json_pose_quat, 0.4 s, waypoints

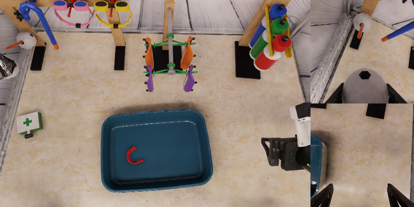R 252 -329 218, 52 6 -85, 10 -100 -1, 87. L 456 459 204, 62 0 -79, 31 -92 24, 62. Camera 154 -4 754, 34 1 -94, 2 -100 0
{"right": {"position": [0.252, -0.329, 0.218], "rotation": [0.018, -0.962, -0.045, -0.269], "gripper": 0.087}, "left": {"position": [0.456, 0.459, 0.204], "rotation": [0.064, 0.926, 0.189, 0.319], "gripper": 0.062}}

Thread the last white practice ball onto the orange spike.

{"right": {"gripper": 0.088}, "left": {"position": [0.473, 0.480, 0.233], "rotation": [0.053, 0.899, 0.137, 0.412], "gripper": 0.048}}
